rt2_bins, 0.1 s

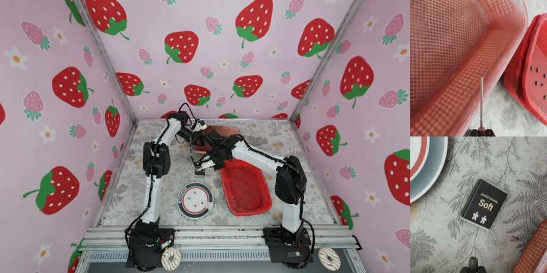R 305 40 120, 13 36 -93, 88 40 27, 6. L 435 73 120, -15 -75 -65, -61 -44 65, 4. Camera -124 63 878, 63 0 -77, -1 -100 0

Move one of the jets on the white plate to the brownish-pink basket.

0 152 121 128 130 117 130 252 128 128 128 128 128 128 255
